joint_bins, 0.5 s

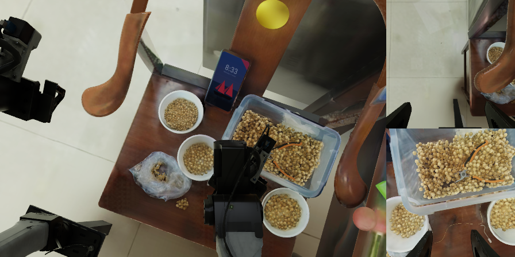R joints 21 74 55 -51 16 33, 279 -156 128, 41 -14 -90, -26 -96 3, 48. L joints 14 77 98 -83 6 12, 276 260 307, 49 0 -87, 0 -100 0, 92. Camera 165 -81 871, 23 8 -97, 34 -94 0

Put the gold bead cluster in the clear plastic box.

167 98 90 135 114 102 133 128 128 128 128 128 128 255
